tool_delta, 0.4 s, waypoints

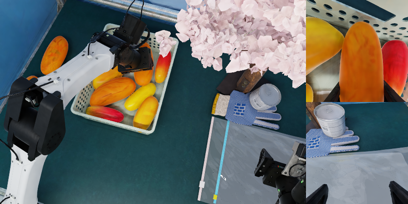R 365 703 102, 24 59 77, 95 1 -31, 92. L -35 719 414, 31 90 30, 95 -32 -2, 55. Camera 762, 0 93 36, 100 0 0

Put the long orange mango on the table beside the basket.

R500500500500500500501 L520524417499499500460
